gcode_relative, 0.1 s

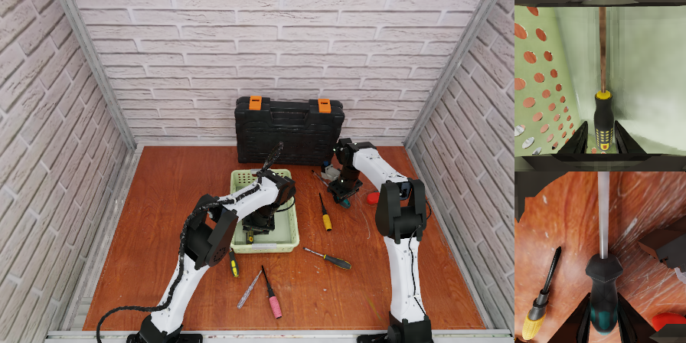R 463 -240 15, -1 -1 -100, 54 -84 0, 31. L 328 85 29, -2 35 -94, 0 -94 -35, 36. Camera -129 64 891, 64 0 -77, -1 -100 0

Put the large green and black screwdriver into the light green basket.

T1 G91 G1 X-0.3 Y0.0 Z8.5 A0.1 B0.0 C-0.1 S0.0
T2 G91 G1 X-0.7 Y-1.6 Z7.8 A0.0 B0.0 C0.0 S34.9
